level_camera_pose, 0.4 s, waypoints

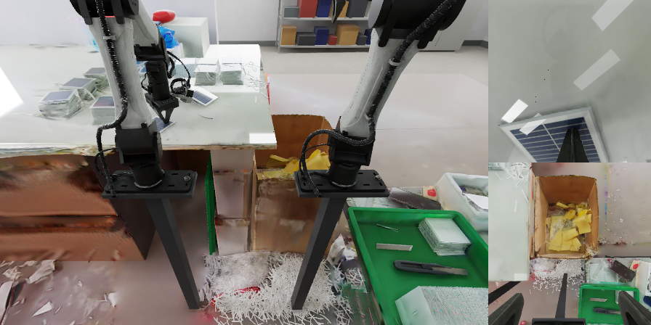R 273 101 686, 0 88 47, 100 -1 2, 92. L -269 409 716, -6 100 4, 70 7 -71, 0. Camera 1205, 0 64 77, 100 0 0
R568525422500588547600499502092 L433602429494600504570507429000

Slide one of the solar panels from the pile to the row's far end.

R568525422500588547600499502093 L425603423494600505570508429000
